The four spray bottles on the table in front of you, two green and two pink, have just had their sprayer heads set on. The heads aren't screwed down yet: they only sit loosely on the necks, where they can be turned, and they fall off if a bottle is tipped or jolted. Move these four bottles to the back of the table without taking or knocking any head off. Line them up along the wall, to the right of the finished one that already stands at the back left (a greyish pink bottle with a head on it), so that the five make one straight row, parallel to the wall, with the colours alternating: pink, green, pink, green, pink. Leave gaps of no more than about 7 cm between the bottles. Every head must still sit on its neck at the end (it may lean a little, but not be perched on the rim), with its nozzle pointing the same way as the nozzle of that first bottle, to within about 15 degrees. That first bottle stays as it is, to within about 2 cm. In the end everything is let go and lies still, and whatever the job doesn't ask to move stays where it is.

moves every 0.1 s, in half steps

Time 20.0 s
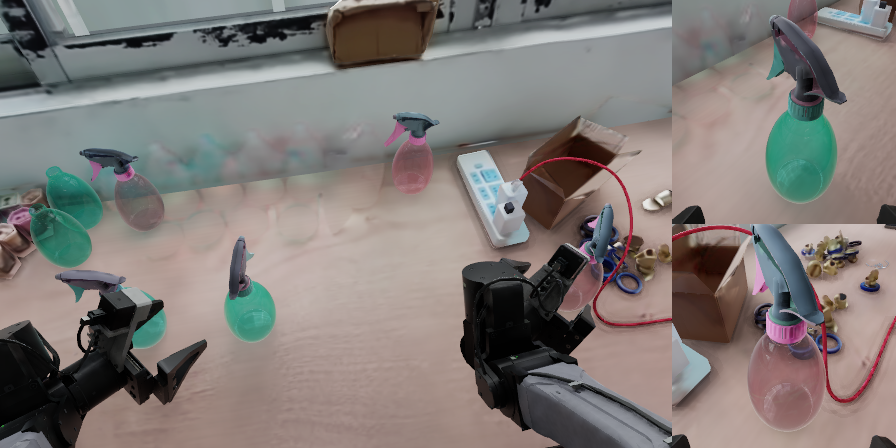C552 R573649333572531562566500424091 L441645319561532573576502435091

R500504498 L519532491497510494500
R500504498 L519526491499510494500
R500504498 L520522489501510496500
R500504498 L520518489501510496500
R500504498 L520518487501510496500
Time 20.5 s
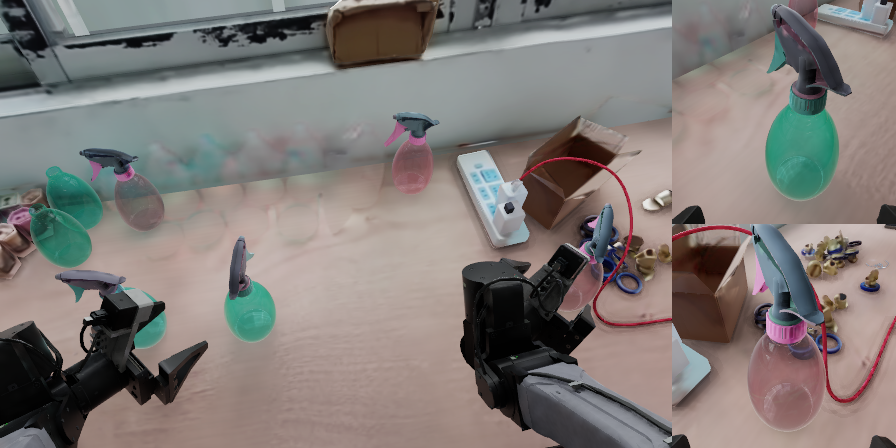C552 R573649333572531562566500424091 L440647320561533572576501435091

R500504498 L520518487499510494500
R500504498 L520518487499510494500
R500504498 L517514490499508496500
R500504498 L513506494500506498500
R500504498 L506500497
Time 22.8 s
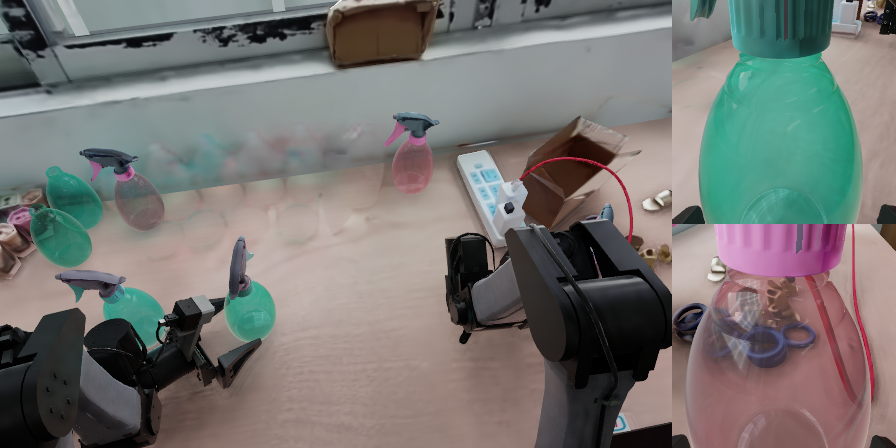C552 R587670346594521525526499403091 L456669332576518562563501422091

R536508503500524486500 L508496547511492495500
R530506500498518488500 L502494543508492497500
R526506500496516487500 L500490540506490497500
R518506498495512489500 L498490530504490499500
R510504501497508492500 L497496522500492498500
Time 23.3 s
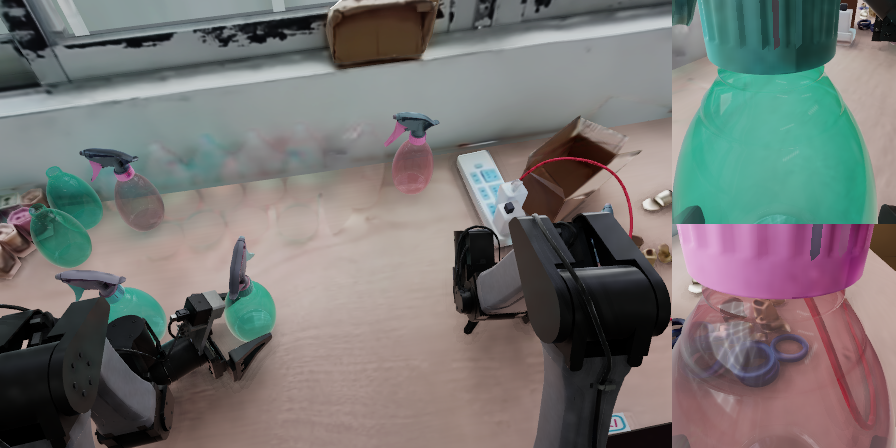C552 R592670347597518518519499402091 L459670335578514561561502421091

R506504501499506492500 L496500516498492498500
R504504501501506492500 L497504510496494497500
R502506500501506492500 L497506508496494497500
R502506498499506494500 L497506510496492497500
R503506496497506494500 L497506510496492497500
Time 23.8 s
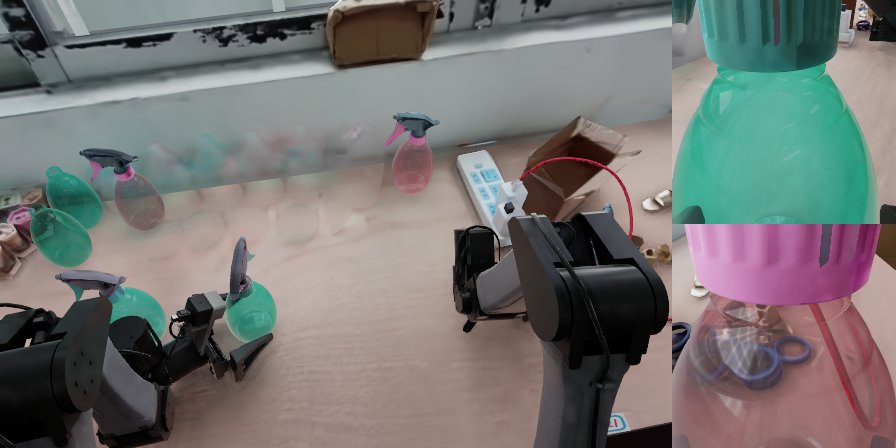C552 R592670348597517519519501402091 L460670334579514560561501421091

R505506497497506494500 L495504509496492497500
R505506497497506494500 L492502511496492497500
R503506496497506494500 L492504511496492499500
R502504498497504494500 L493504509496492499500
L493504509496492499500
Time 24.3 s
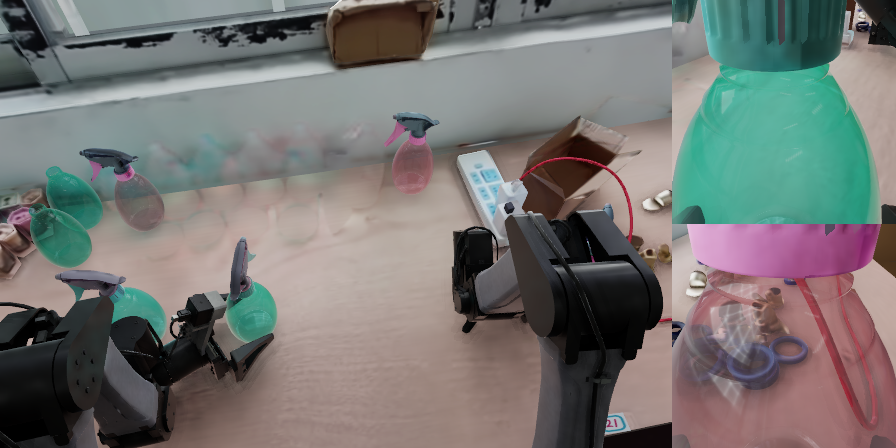C552 R592671347597515517517499401091 L460670334578514561561500421091

L495502509498494500500
L495502507
L497500504
hold
hold
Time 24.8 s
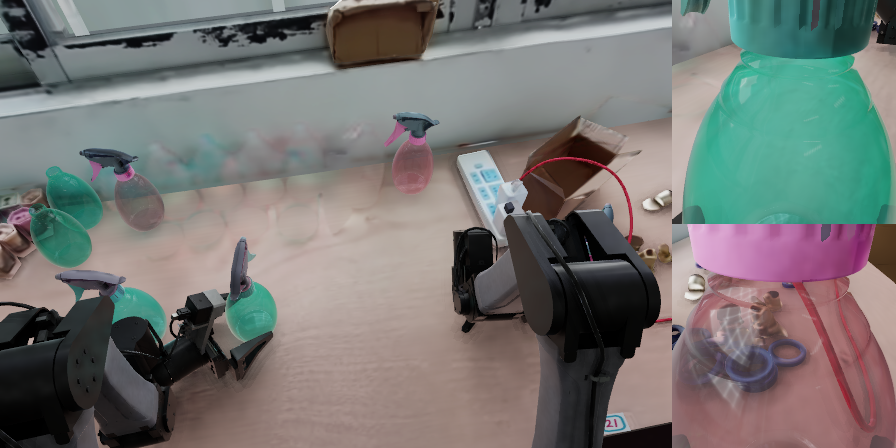C552 R592671347598514516516499401091 L459671335577515562563499422091

hold
hold
L500498500500500500491
L500498500502500500491
L500498500500500500489
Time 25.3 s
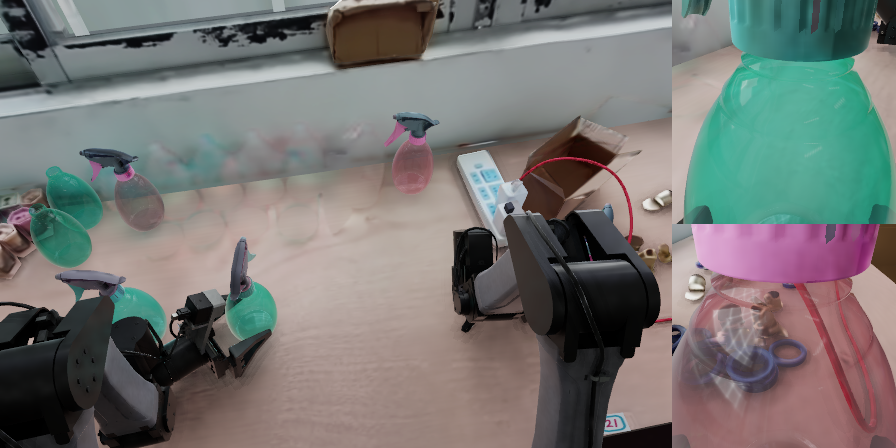C552 R592671348598514516517499401091 L459671335577514562563500422081

L500500500500500500494
L500500500500500500489
L500500500500500500490
L496492499498492500492
L492484499498482498492
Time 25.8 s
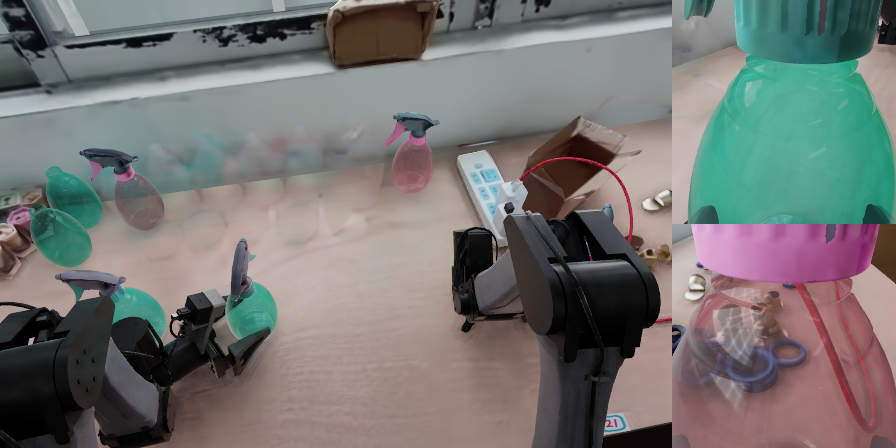C552 R592671348598514516517499401091 L459670335577514563563500423077

L485478506496472497490
L480470515496466497490
L471460532500458500490
L464452543504452501490
L459442561510446501490
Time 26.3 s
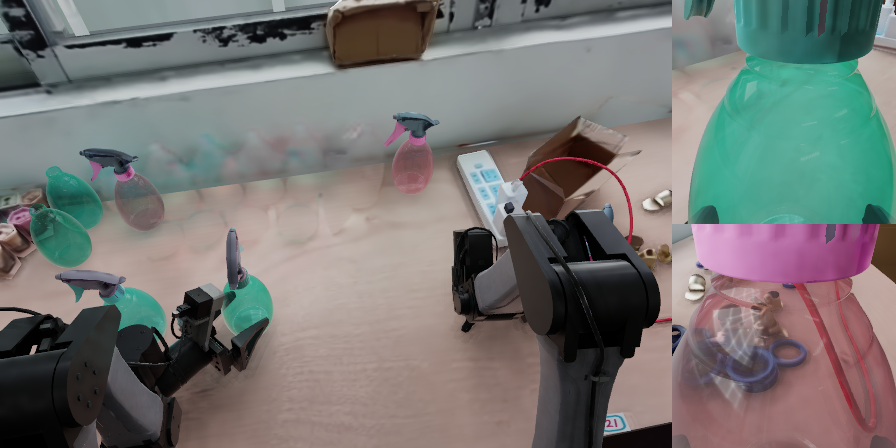C552 R592671348598514516517499401091 L457668338561517577579497438076

L453438576514444500490
L459448561512456500490
L457462563510454501490
L455474564508452501490
L454482570504446501490
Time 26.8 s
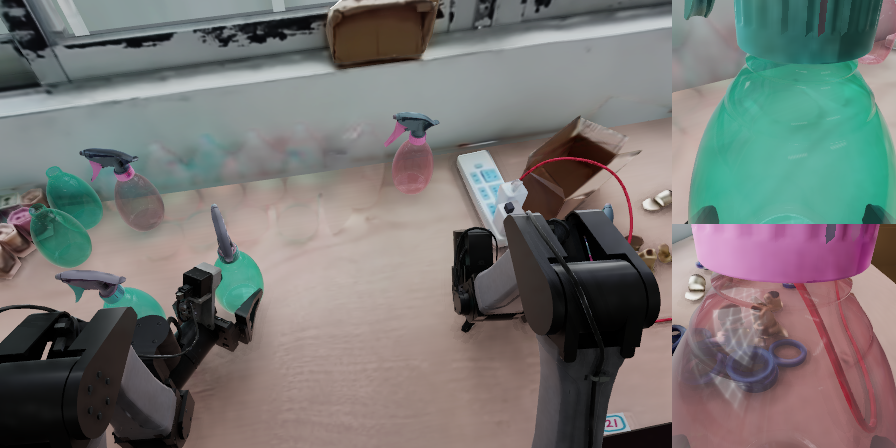C552 R592671348598514516517499401091 L453665346541516590591499458076

L450494572500444500490
L446504571498440500490
L444512569496440499490
L444514567496438501490
L445510565496438501490
